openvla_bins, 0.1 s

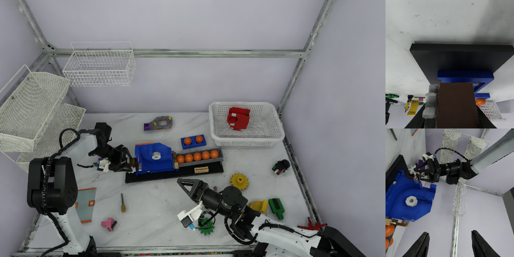R -37 191 723, -87 -37 32, -13 -45 -88, 52. L -277 162 926, 51 52 69, -13 -74 66, 49. Camera 891, 1 -65 -76

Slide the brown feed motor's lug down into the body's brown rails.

128 128 128 128 128 128 143 128 128 128 128 128 128 34
